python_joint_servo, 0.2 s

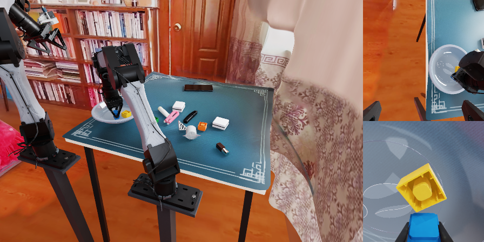R joints 52 138 121 -73 0 92, 289 138 33, 0 0 -100, -65 -76 0, 31. L joints 42 86 105 -89 30 32, 272 359 303, 55 -18 -82, 0 -98 21, 95. Camera -377 -416 515, 79 29 -54, 34 -94 0
right.servo_j([0.909, 2.402, 2.110, -1.275, 0.002, 1.612])
right.gripper.move(0.031)
left.servo_j([0.728, 1.507, 1.836, -1.561, 0.519, 0.566])
left.gripper.move(0.095)

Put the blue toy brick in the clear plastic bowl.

right.servo_j([0.915, 2.418, 2.072, -1.225, 0.001, 1.628])
right.gripper.move(0.000)
